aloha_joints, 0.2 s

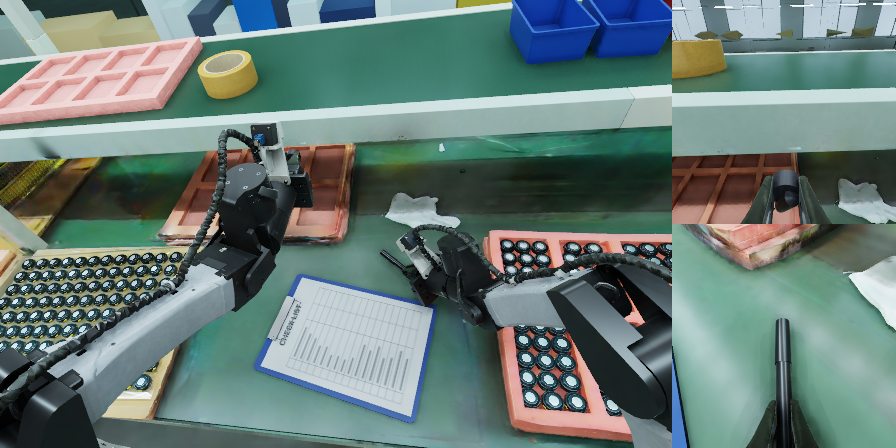R joints 30 127 67 25 -14 -11, 450 4 13, 56 61 -56, 75 -67 2, 12. L joints -19 87 61 22 -19 0, 475 203 318, 100 -1 -6, -1 -100 -2, 20. Camera -1 5 708, 63 19 -75, 12 -98 -15
[-0.335, 1.511, 1.064, 0.387, -0.323, -0.004, 0.21, 0.530, 2.211, 1.166, 0.434, -0.247, -0.187, 0.12]

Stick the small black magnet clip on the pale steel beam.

[-0.336, 1.515, 1.075, 0.441, -0.351, 0.000, 0.00, 0.530, 2.211, 1.166, 0.434, -0.247, -0.187, 0.05]
